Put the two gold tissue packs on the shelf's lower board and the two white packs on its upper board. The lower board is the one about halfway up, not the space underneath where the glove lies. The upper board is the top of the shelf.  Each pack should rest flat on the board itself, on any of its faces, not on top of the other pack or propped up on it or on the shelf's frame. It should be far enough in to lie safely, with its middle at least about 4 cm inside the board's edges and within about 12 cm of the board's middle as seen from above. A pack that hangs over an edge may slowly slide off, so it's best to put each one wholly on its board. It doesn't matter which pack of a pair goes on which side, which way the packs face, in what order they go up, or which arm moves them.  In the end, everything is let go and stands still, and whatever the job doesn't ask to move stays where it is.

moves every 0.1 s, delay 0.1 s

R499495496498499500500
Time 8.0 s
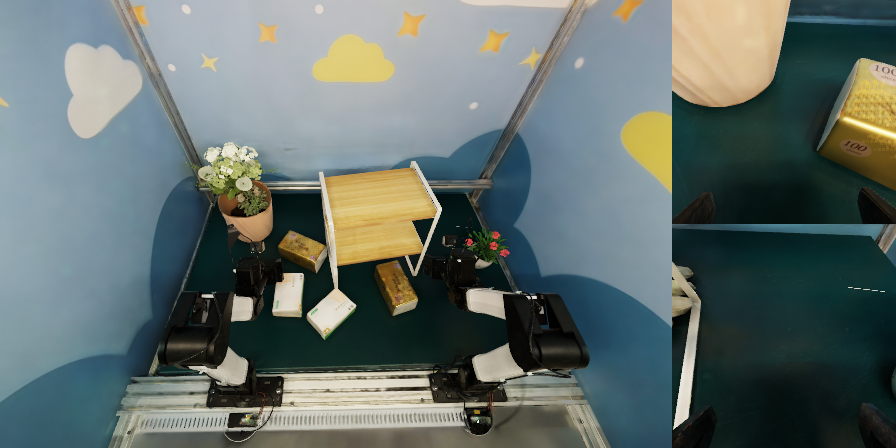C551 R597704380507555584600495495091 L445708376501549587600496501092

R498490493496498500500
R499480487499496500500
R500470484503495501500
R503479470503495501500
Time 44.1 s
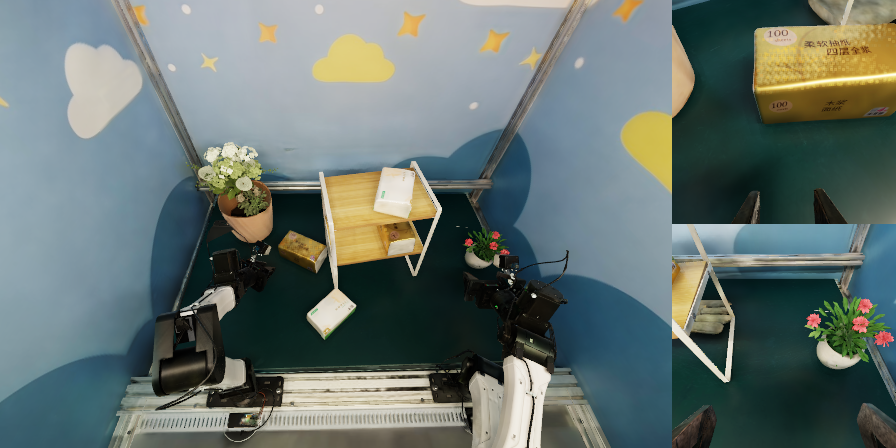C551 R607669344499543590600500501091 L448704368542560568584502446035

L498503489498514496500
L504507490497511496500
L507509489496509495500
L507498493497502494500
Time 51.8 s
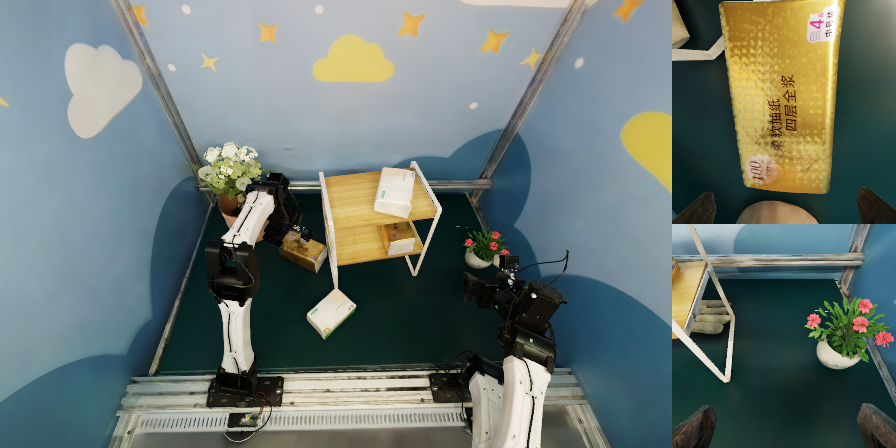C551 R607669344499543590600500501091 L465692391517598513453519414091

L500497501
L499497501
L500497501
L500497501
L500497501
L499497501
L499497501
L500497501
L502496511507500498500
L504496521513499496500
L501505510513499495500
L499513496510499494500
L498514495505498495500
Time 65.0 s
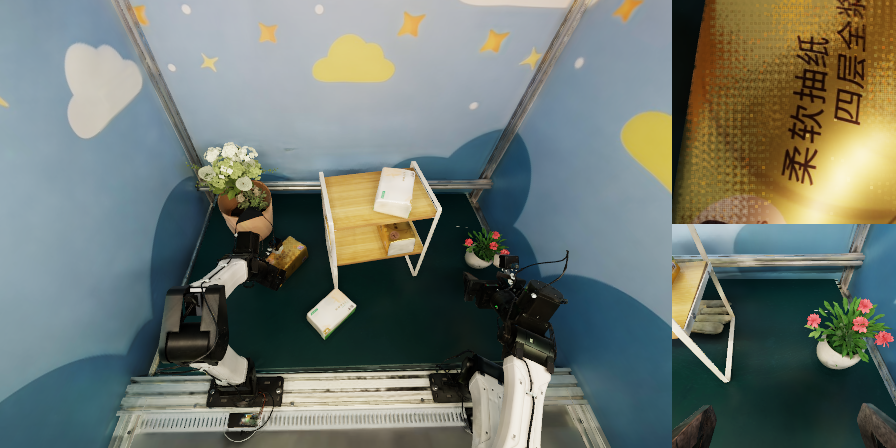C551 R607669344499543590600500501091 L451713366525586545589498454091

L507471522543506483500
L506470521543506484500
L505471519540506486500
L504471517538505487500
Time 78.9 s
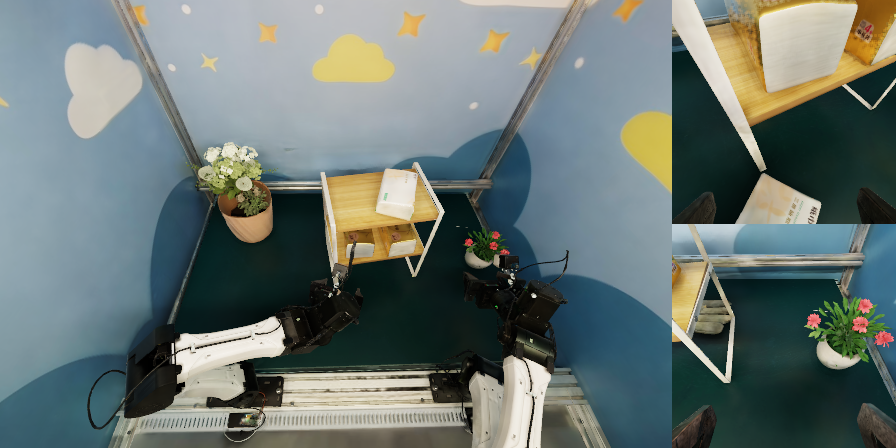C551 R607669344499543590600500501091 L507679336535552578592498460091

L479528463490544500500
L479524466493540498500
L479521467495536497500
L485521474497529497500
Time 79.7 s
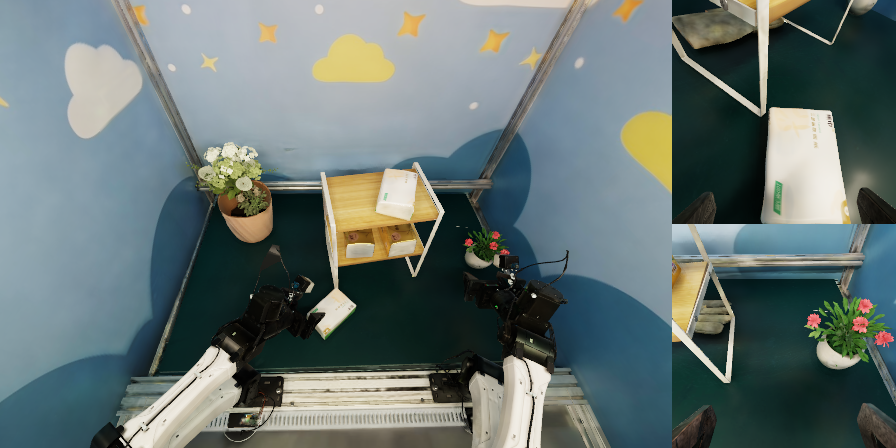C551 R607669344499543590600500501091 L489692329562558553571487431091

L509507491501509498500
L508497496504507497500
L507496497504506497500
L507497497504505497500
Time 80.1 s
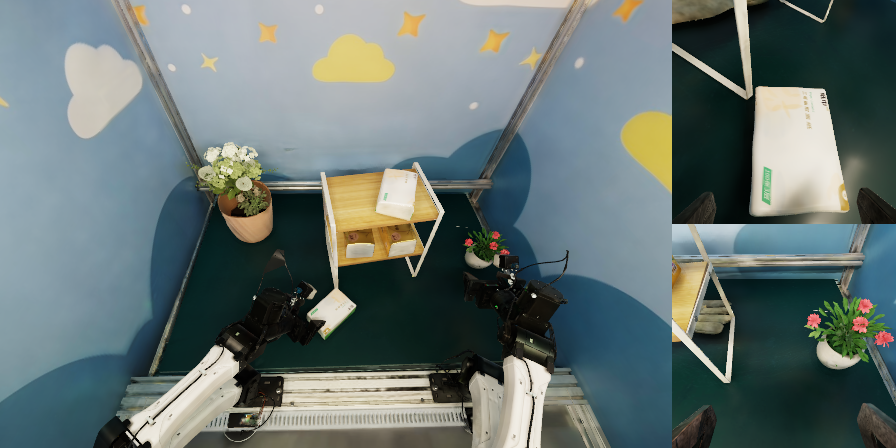C551 R607669344499543590600500501091 L489697327564560547567485428091

L506497497504505497500
L505499497503504498500
L503499498502503499500
L502498499
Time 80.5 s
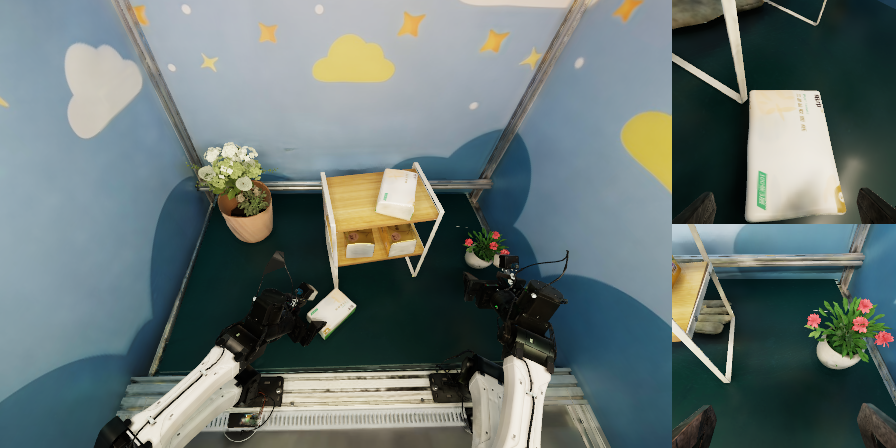C551 R607669344499543590600500501091 L490697326567558547565486425091

hold
hold
hold
hold
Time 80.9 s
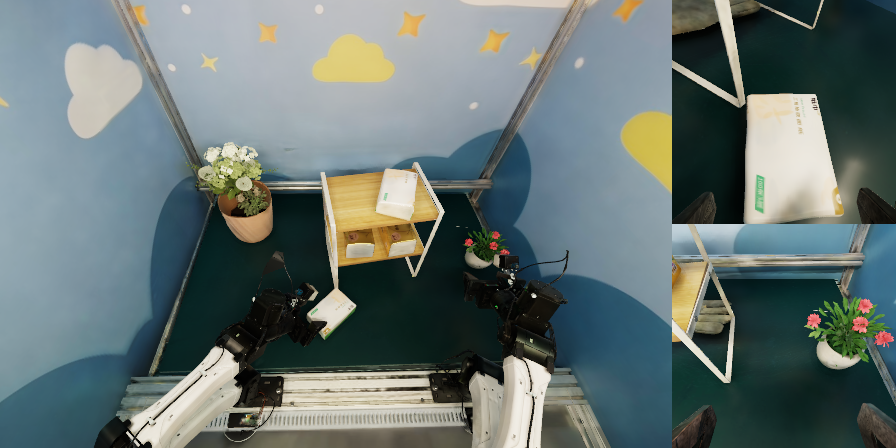C551 R607669344499543590600500501091 L491696326567557547564486424091

hold
L514498512496500492500
L528496525492500484500
L529506529489498484500
L522512530488496487500
L516505520494496490500
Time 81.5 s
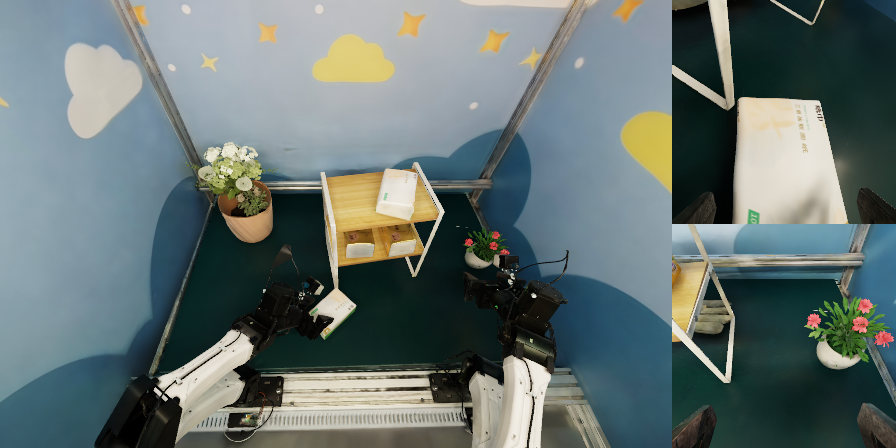C551 R607669344499543590600500501091 L497703332571559539563471428091

L514503512498497493500
L511500506501497496500
L507502502503496500500
L505502501508495505500
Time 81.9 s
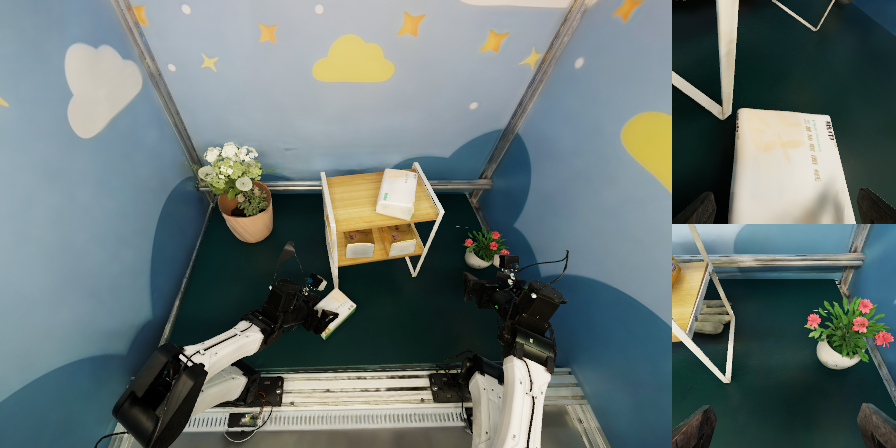C551 R607669344499543590600500501091 L500705334573556539563468429091

L504501501512495508500
L504499502516496510500
L504496505519496510500
L503501505518497510500
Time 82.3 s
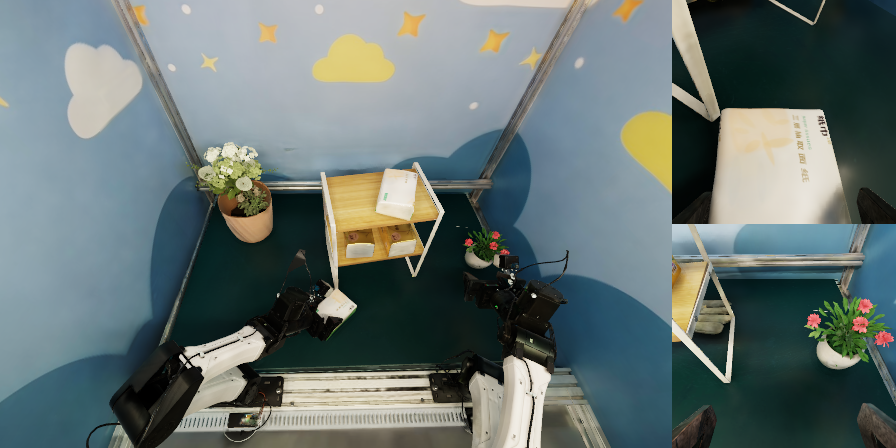C551 R607669344499543590600500501091 L503706331568557545564482425091

L501506505516497509500
L497515505511497508500
L495521503506497508500
L496515504504498506500
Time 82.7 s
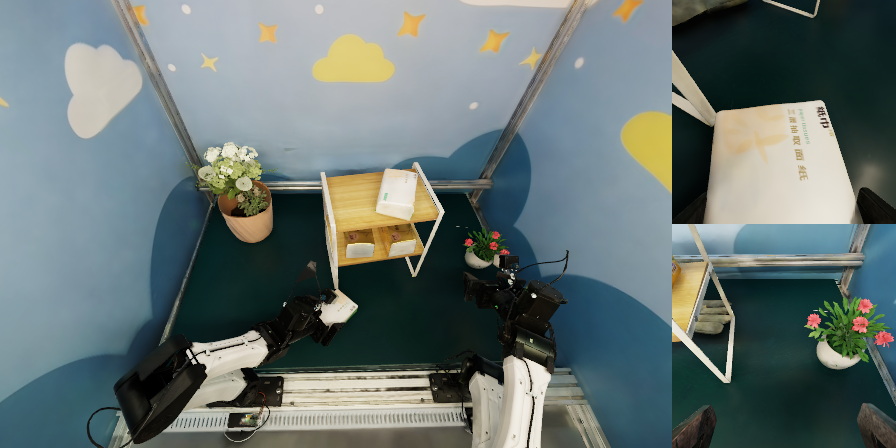C551 R607669344499543590600500501091 L503711330564559550564496424091

L498504505504498503500
L500497506504498500500
L500497505503498500500
L500499503
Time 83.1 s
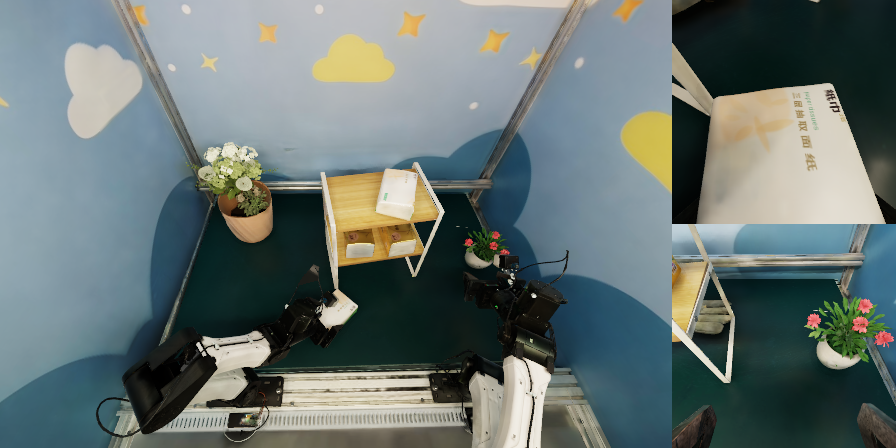C551 R607669344499543590600500501091 L503712331563558552564499424091

L499500503
L499501502
L499501501
hold
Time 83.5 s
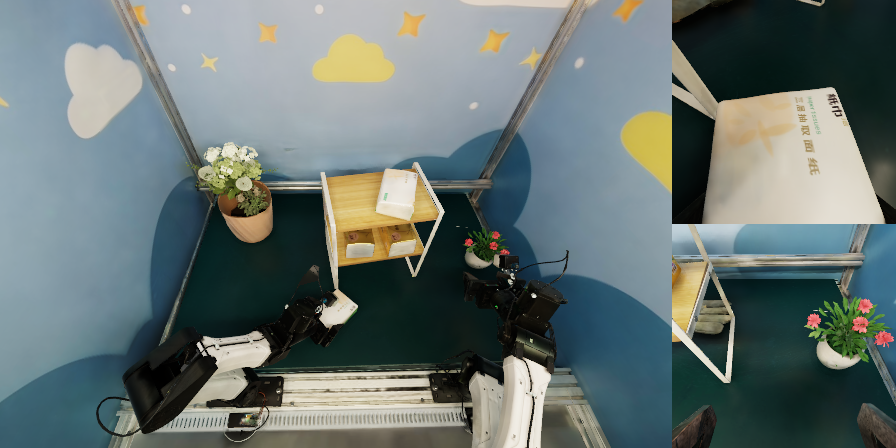C551 R607669344499543590600500501091 L503711331562558553565500424091

hold
hold
L500501500500500500460
L500501500499500500460
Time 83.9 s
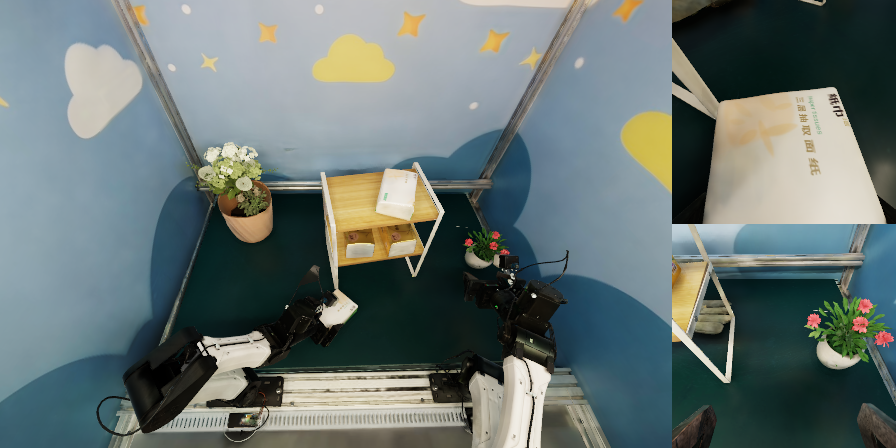C551 R607669344499543590600500501091 L503711331561558554566500424078

L500501500499500500460
L500501500499500500460
L500501500499500500460
L492503492496498505490
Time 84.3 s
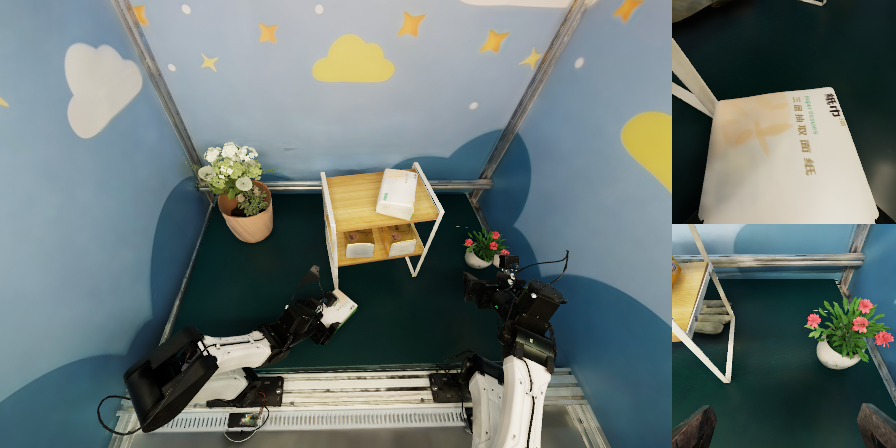C551 R607669344499543590600500501091 L503712331561558554566500424077

L484505484493496509490
L485487481494495508490
L489470483496494506490
L499445490500493501490
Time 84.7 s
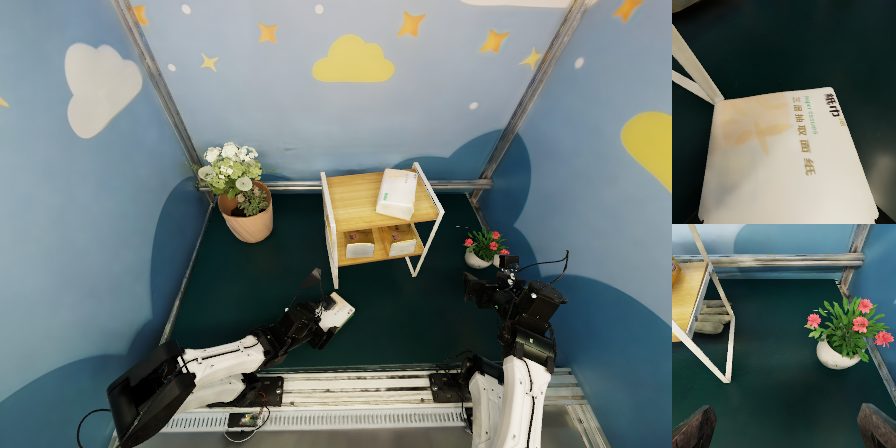C551 R607669344499543590600500501091 L501709327558562553566502425077

L506427497503492498490
L509420501504491497490
L508420503504489498490
L506422502504489498490
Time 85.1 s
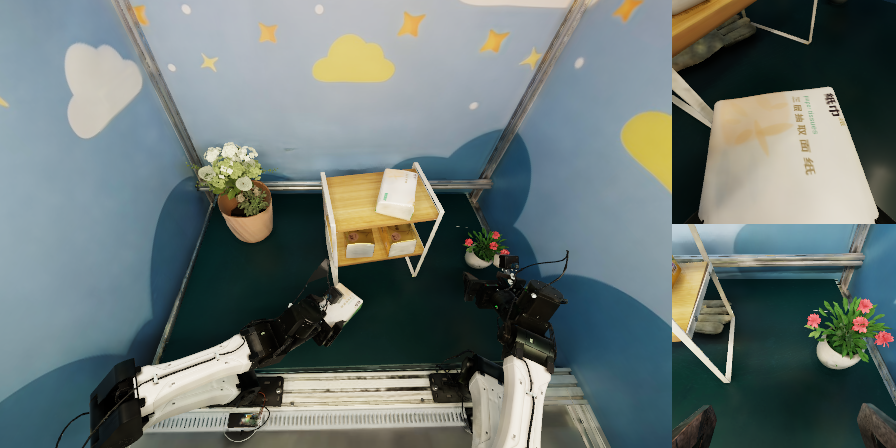C551 R607669344499543590600500501091 L507683325559556558569503427077

L505423500504489499490
L504422499504489499490
L503420499504489499490
L500419503504488498490
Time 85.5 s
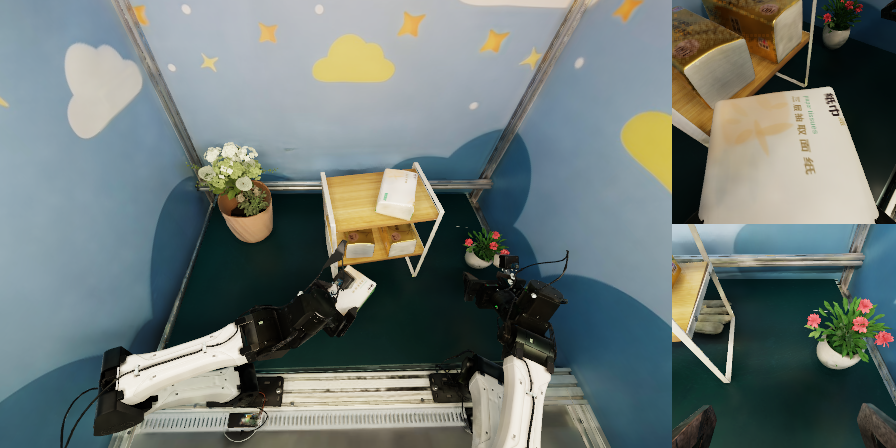C551 R607669344499543590600500501091 L513657324557551564572505431077

L498419507505488497490
L495421516504487497490
L494423523504486496490
L492433534502484497490
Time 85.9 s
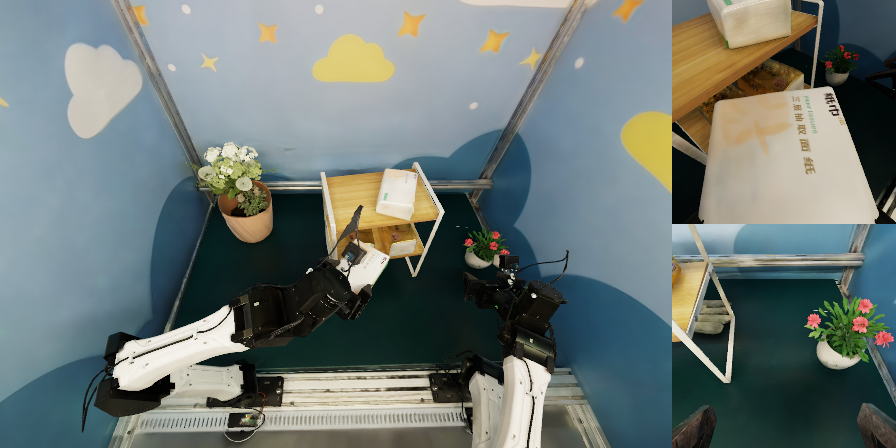C551 R607669344499543590600500501091 L517630327554545571578505438077

L490443542501483497490
L488461554499481499490
L490474561497481500490
L494487566496483501490
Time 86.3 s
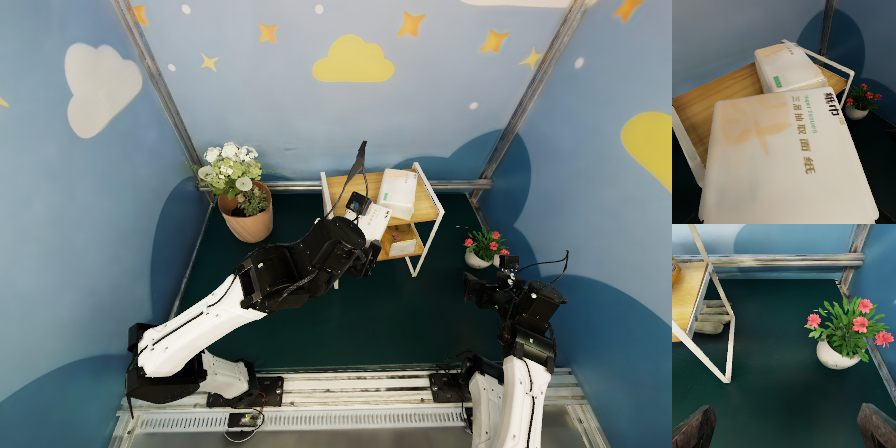C551 R607669344499543590600500501091 L516614344540543581589504454077

L498496566495485500490
L501503557496489500490
L503504548497493499490
L503502534498496498490
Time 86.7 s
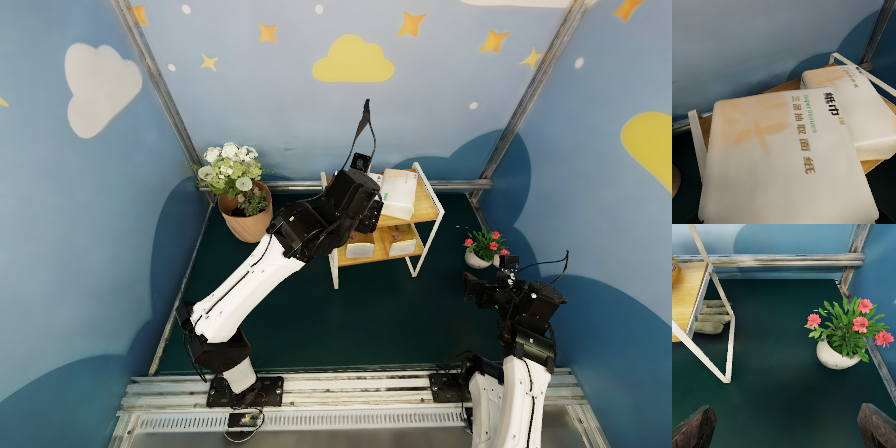C551 R607669344499543590600500501091 L517616366526548584595505468077

L502498526499497497490
L500497513
L498495505
L496492500
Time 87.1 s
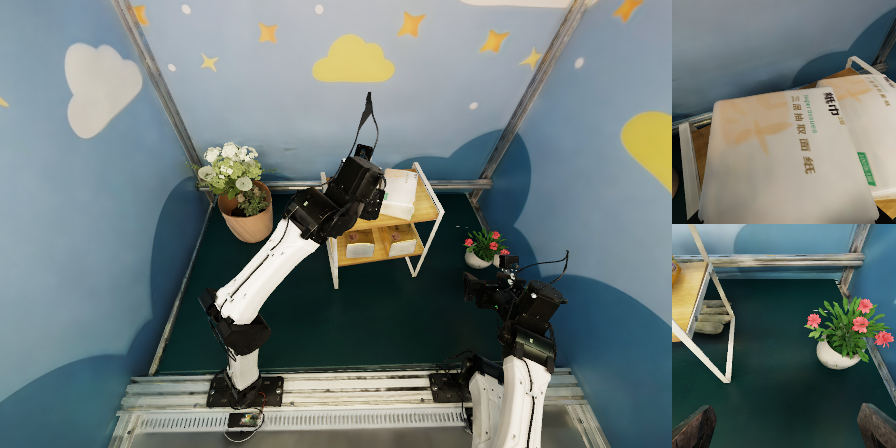C551 R607669344499543590600500501091 L519618373524550583595504470077

L496490500502500497490
L496490500502500497490
L496490500502499497490
L496490500502499497490
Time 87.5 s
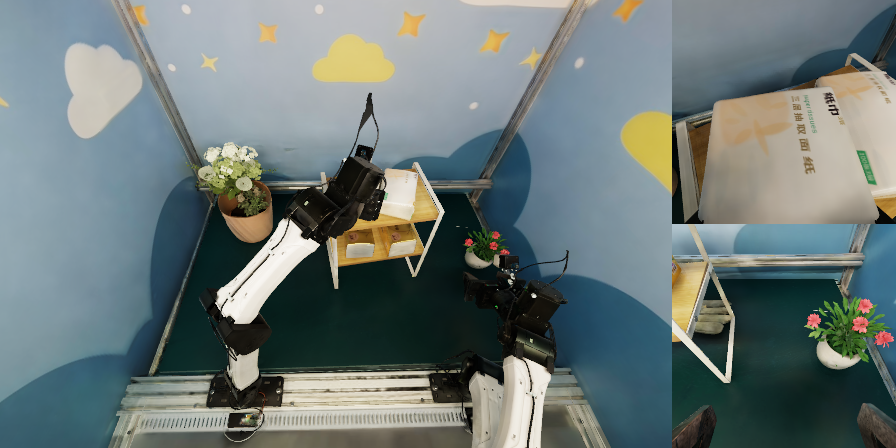C551 R607669344499543590600500501091 L519618373524550583595504470077

L496490499502499497490
L497490499502500497490
L497490499502500497490
L498490499502500497490
L498491498
L498492498
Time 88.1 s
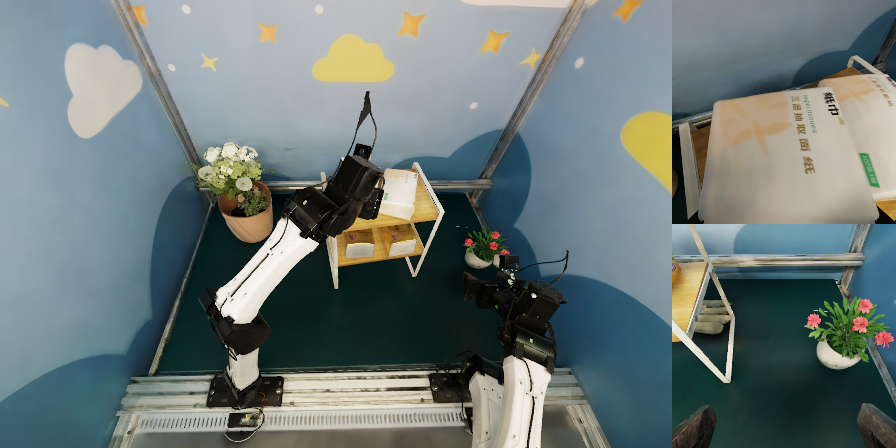C551 R607669344499543590600500501091 L518617373525549584595503470077

L499496499
hold
L502504501
L502505501
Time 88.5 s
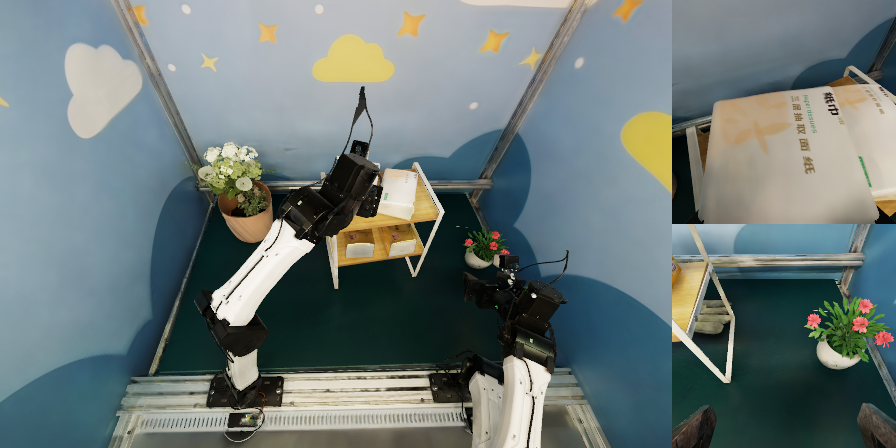C551 R607669344499543590600500501091 L517615373526547584595501470077

L502505501
L501505501
L501505501
L501505501
L501505501
L501504501
L501503501
L501502500
